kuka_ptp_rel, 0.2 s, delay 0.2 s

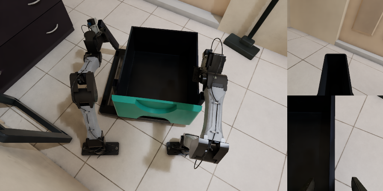R joints -12 68 76 -56 -3 -3, 313 -285 280, 66 -8 -74, -12 -99 0, 50. L joints 3 121 92 27 12 -15, 639 230 271, 99 -16 -4, -14 -96 26, 22. Camera -179 -5 994, 46 0 -89, 0 -100 0

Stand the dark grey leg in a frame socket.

R: PTP_REL {A1 -0.03, A2 0.36, A3 0.04, A4 0.01, A5 -0.09, A6 -0.09}
R: GRIP(49.7)
L: PTP_REL {A1 0.07, A2 -0.03, A3 0.18, A4 -0.11, A5 0.09, A6 0.00}
L: GRIP(0.0)
